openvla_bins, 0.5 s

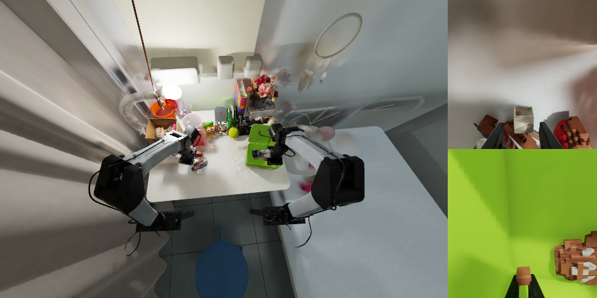R 258 79 714, -2 57 82, 15 -81 57, 11. L -189 65 731, -4 43 90, 19 -88 43, 35. Camera 730, 2 -42 -91

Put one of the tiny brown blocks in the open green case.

128 131 133 128 127 128 66 128 129 131 128 128 128 91
